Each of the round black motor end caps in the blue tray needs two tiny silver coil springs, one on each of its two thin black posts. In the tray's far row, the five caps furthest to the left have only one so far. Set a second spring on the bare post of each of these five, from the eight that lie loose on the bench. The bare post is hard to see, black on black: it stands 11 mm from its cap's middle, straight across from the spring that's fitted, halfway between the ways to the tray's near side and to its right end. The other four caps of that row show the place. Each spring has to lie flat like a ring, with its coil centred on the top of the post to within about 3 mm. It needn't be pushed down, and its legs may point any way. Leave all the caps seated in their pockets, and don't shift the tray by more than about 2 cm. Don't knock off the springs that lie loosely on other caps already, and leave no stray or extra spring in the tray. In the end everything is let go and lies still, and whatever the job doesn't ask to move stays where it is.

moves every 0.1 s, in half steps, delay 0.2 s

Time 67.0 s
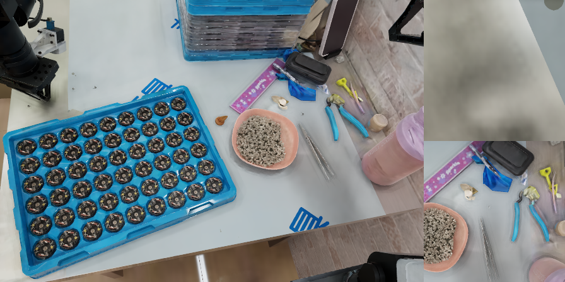C561 R574559325490587548598501520095 L425638343501600499596499473013

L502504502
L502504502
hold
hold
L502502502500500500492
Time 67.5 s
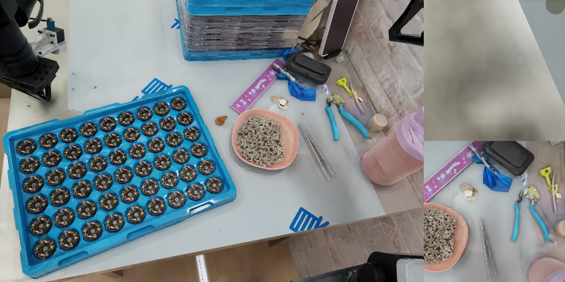C561 R574559325490587548598501520095 L425639344501600500596499473013

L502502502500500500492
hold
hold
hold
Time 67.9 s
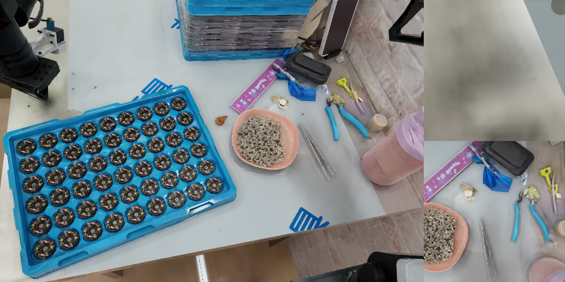C561 R574559325490587548598501520095 L424639344500600500596500473003

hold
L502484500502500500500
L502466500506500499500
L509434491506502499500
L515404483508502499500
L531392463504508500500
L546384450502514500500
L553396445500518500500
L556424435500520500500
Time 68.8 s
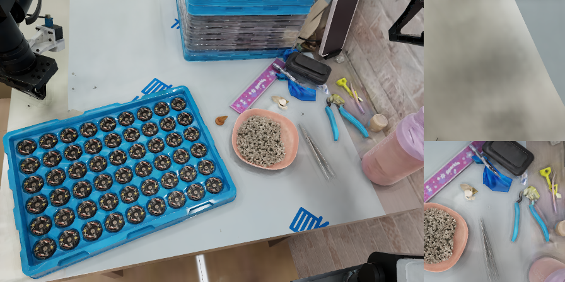C561 R574559325490587548598501520095 L426633341500600499596500472003

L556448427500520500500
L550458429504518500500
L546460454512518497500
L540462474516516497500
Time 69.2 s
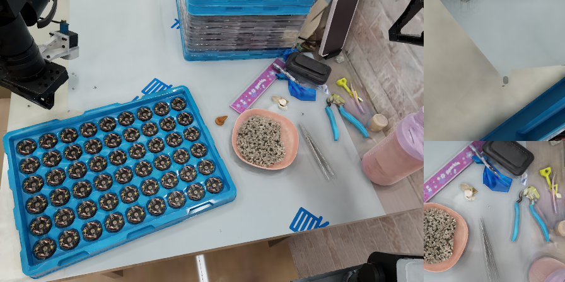C561 R574559325490587548598501520095 L435627330499600493593498463003

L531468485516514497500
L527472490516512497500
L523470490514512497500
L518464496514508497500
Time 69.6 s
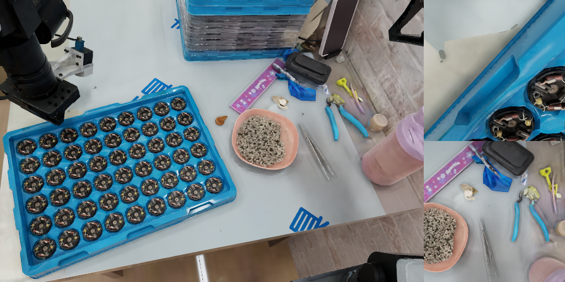C561 R574559325490587548598501520095 L441628323499600494590498456003

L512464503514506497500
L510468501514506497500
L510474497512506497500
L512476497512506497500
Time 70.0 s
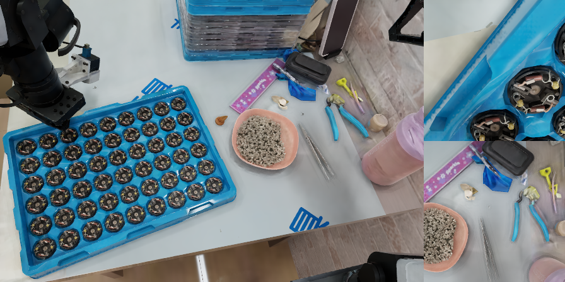C561 R574559325490587548598501520095 L443629321499600495589499453003

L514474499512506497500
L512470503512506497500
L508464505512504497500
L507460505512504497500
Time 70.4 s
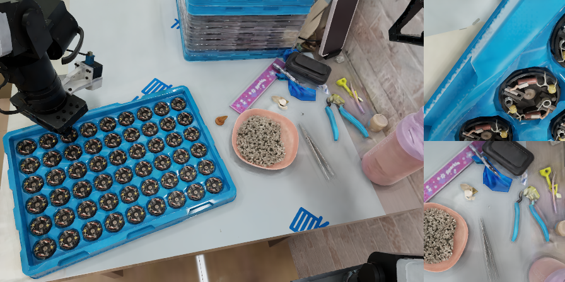C561 R574559325490587548598501520095 L444632320499600494588498452003

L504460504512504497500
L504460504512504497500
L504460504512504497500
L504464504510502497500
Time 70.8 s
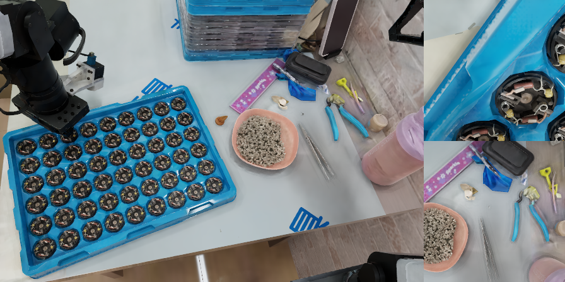C561 R574559325490587548598501520095 L444632320499600495587499452003

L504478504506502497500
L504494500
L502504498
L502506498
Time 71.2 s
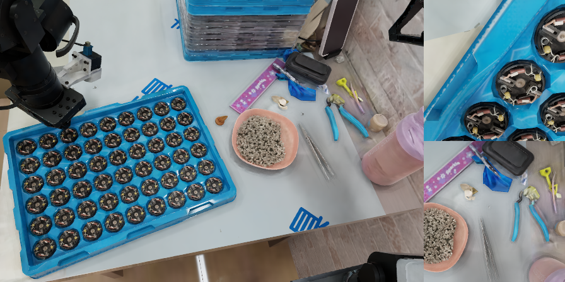C561 R574559325490587548598501520095 L445626321500600500587500451003

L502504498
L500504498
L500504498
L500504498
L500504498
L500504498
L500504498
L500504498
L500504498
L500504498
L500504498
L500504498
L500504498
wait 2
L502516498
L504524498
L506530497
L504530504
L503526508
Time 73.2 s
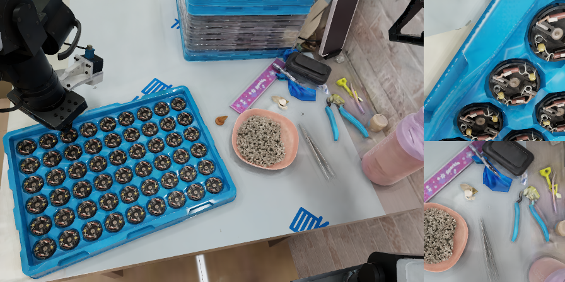C561 R574559325490587548598501520095 L445628319500600499586499450003

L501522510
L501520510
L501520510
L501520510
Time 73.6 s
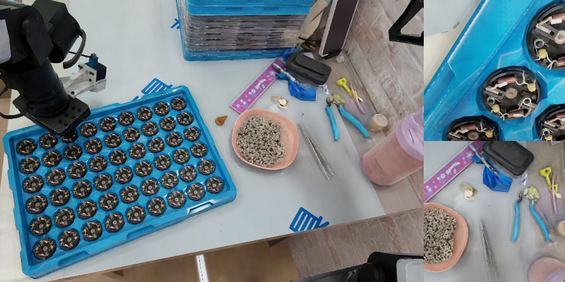C561 R574559325490587548598501520095 L446631319500600498586499449003

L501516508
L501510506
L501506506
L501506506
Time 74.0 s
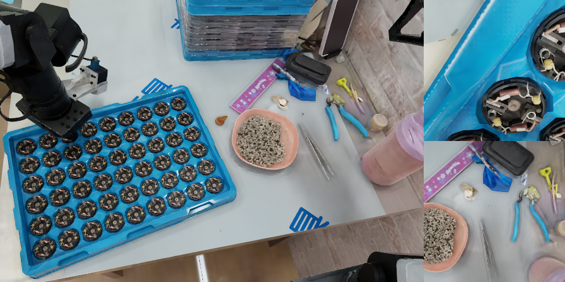C561 R574559325490587548598501520095 L446633319500600498586499449003

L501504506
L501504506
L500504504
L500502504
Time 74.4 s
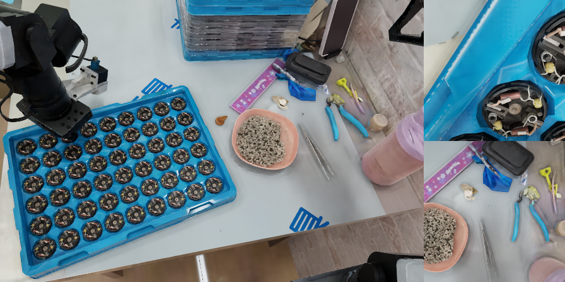C561 R574559325490587548598501520095 L446634320500600499586499449003

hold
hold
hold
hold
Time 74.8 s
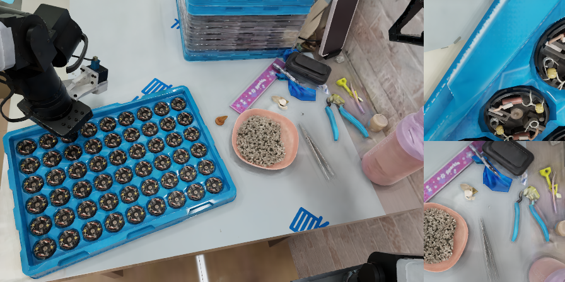C561 R574559325490587548598501520095 L446634320500600500586500450003

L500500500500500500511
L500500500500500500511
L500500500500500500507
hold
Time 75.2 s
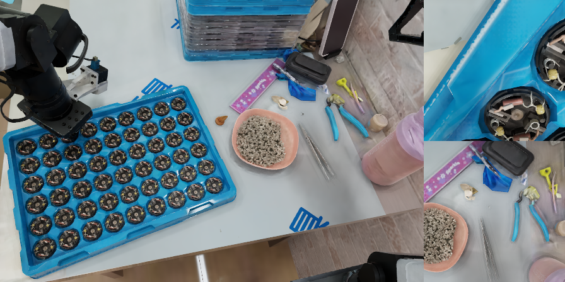C561 R574559325490587548598501520095 L446634320500600499587499450009

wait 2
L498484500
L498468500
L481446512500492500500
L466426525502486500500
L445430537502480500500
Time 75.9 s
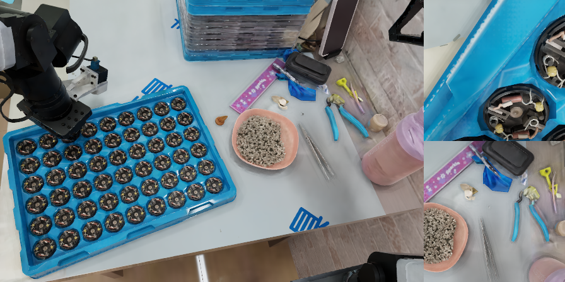C561 R574559325490587548598501520095 L446633320500600499587499450013

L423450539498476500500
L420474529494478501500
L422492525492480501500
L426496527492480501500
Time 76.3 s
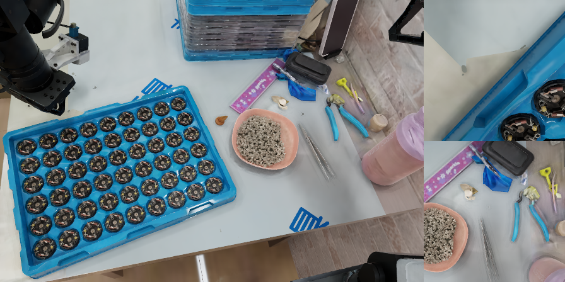C561 R574559325490587548598501520095 L438624328501600503591501458013

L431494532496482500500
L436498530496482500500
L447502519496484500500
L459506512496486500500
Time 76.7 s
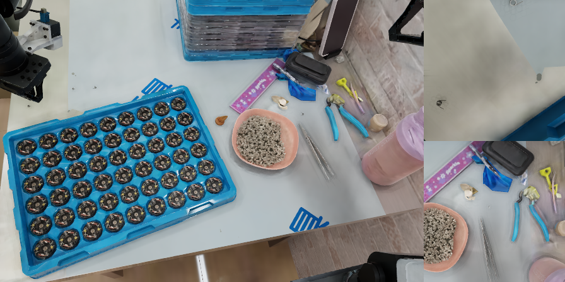C561 R574559325490587548598501520095 L427624334500600501595500468013

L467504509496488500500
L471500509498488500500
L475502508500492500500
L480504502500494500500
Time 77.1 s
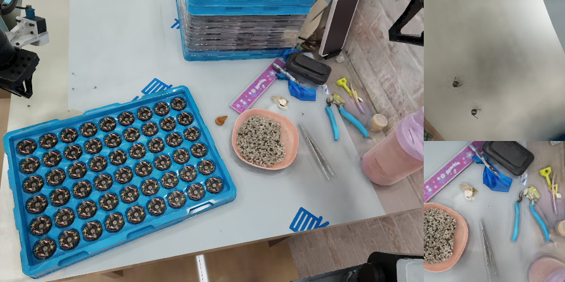C561 R574559325490587548598501520095 L422627337500600500597500474013

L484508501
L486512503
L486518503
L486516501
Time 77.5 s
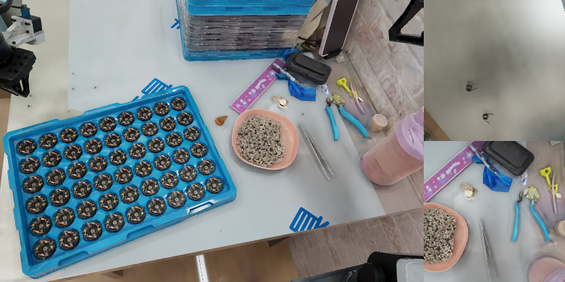C561 R574559325490587548598501520095 L420628338500600500597500476013

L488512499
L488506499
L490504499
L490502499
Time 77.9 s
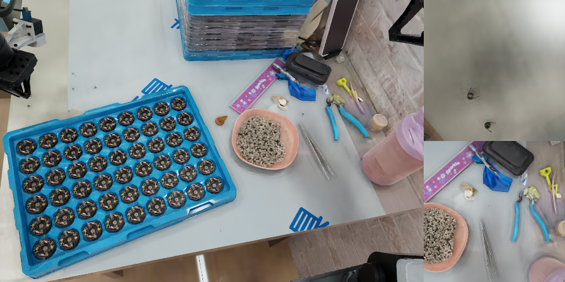C561 R574559325490587548598501520095 L420629338500600500597500477013

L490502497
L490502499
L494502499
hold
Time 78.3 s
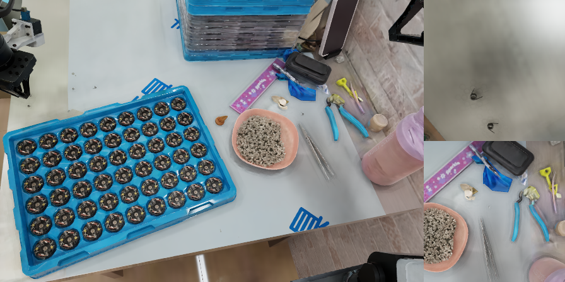C561 R574559325490587548598501520095 L419630338500600500597500477013

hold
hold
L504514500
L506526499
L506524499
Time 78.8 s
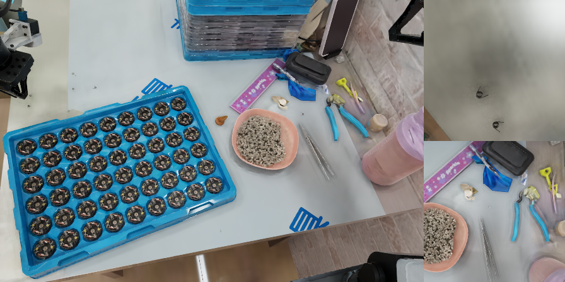C561 R574559325490587548598501520095 L418630338500600500598500478013

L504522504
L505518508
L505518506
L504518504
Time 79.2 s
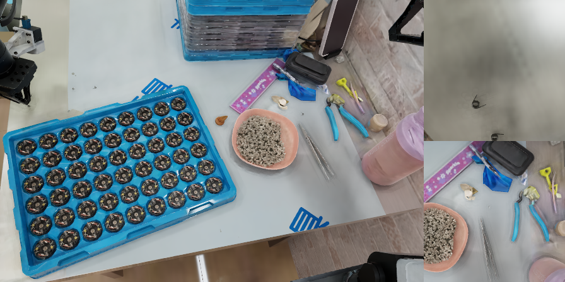C561 R574559325490587548598501520095 L418634338500600499598499478013

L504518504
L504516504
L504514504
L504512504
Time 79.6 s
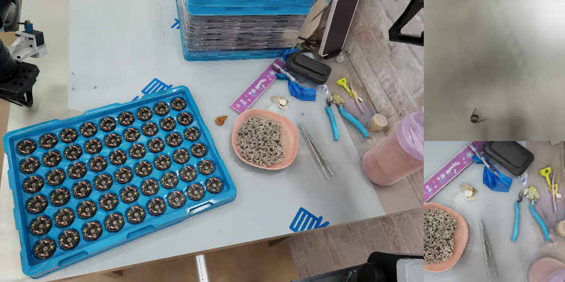C561 R574559325490587548598501520095 L418636338500600500598500478013

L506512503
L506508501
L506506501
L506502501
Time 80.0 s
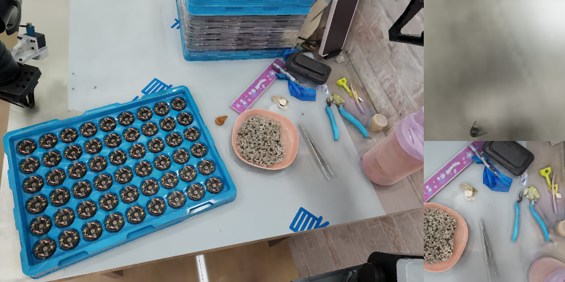C561 R574559325490587548598501520095 L418638338500600500598500478013

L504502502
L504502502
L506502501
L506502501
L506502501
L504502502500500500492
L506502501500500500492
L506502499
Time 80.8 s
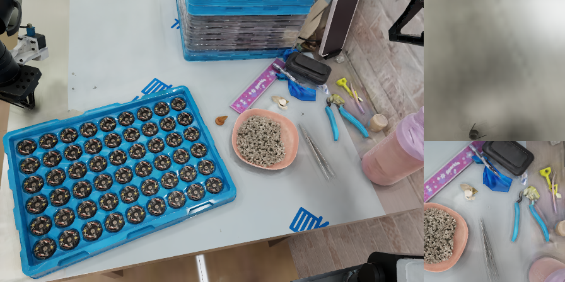C561 R574559325490587548598501520095 L418639338500600500598500478010

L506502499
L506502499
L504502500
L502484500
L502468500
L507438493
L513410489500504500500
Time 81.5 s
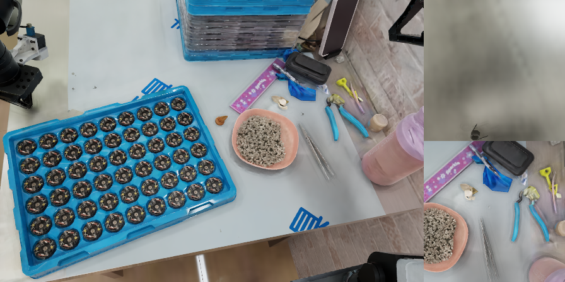C561 R574559325490587548598501520095 L418638338500600500598500478003

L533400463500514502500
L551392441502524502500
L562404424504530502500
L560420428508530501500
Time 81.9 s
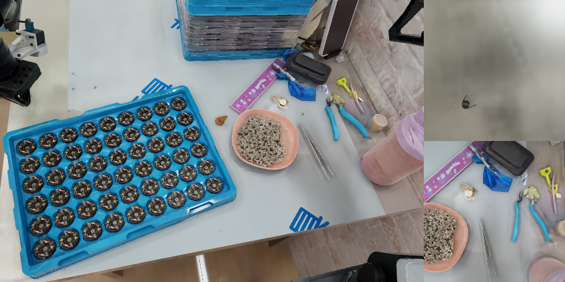C561 R574559325490587548598501520095 L421633335501600497597499477003

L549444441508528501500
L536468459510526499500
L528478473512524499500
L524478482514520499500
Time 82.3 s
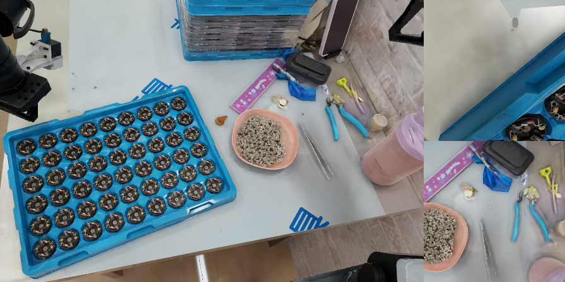C561 R574559325490587548598501520095 L430626322500600494593498464003

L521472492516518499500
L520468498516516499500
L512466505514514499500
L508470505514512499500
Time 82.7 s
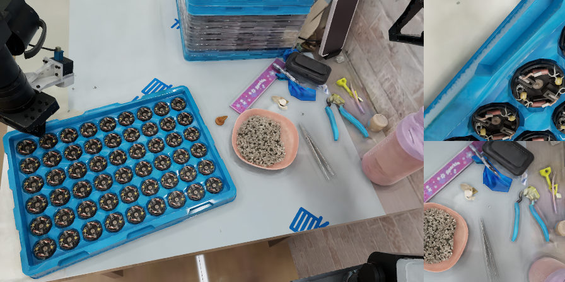C561 R574559325490587548598501520095 L434628317500600493590497457003

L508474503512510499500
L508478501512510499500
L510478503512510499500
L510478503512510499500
